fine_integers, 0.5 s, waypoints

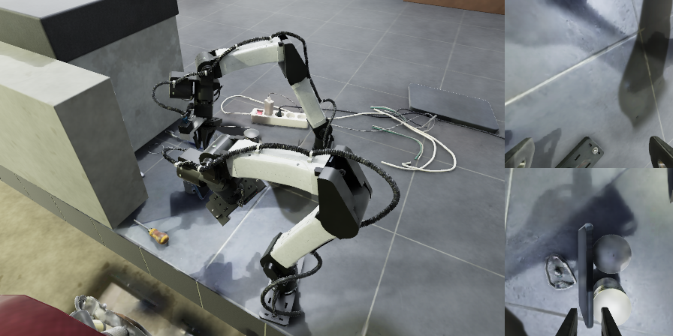R 343 -4 152, -4 40 -92, 100 -3 -5, 20. L 147 172 147, -6 -48 -88, -54 -73 43, 94. Camera -60 690 773, 24 -70 -67, -95 -32 0
34295,-446,15151,-20197,-19381,-3639,1963,14732,17215,14665,25332,-7559,1186,9351

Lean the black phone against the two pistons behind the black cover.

34866,9,13856,-20251,-19359,-3619,1914,14730,17216,14665,25340,-7560,1176,9352
